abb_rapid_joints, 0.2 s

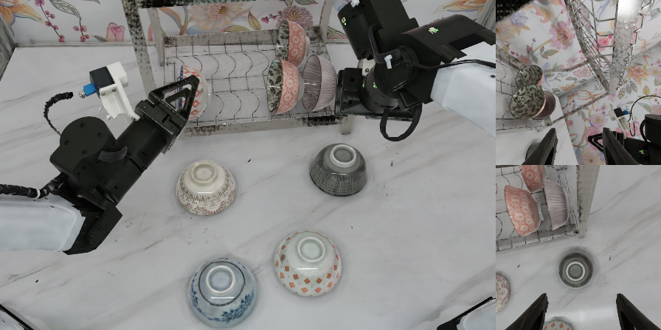R joints 26 85 78 -55 18 29, 344 -195 212, 54 -9 -83, -13 -99 2, 68. L joints -32 84 26 65 3 -64, 345 80 246, 81 -56 14, -36 -30 88, 46. Camera -123 -3 708, 58 -1 -81, -1 -100 0
T_ROB_R: MoveAbsJ [26.0,84.7,77.8,-54.6,18.3,28.5], vmax, fine, tool0;
T_ROB_R: g_MoveTo 68.0;
T_ROB_L: MoveAbsJ [-31.6,83.5,26.0,65.4,2.7,-63.8], vmax, fine, tool0;
T_ROB_L: g_MoveTo 45.8;

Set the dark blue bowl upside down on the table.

T_ROB_R: MoveAbsJ [25.6,83.7,78.6,-55.7,18.1,28.4], vmax, fine, tool0;
T_ROB_R: g_MoveTo 67.6;
T_ROB_L: g_MoveTo 46.1;
